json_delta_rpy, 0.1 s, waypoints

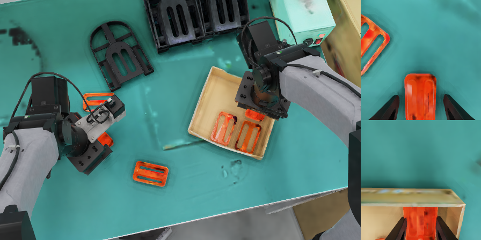R 331 -194 25, 12 -9 -99, -55 -84 1, 39. L 315 163 18, 13 -25 -96, -86 -52 1, 62. Camera 81 31 822, 30 -6 -95, -21 -98 0

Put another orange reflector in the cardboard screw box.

{"right": {"position": {"x": 1.7, "y": -2.0, "z": 0.9}, "rotation": {"roll": 0.6, "pitch": -0.2, "yaw": -0.3}, "grip": 0.31}, "left": {"position": {"x": 0.7, "y": 1.1, "z": 0.5}, "rotation": {"roll": 0.0, "pitch": -0.5, "yaw": -0.3}}}
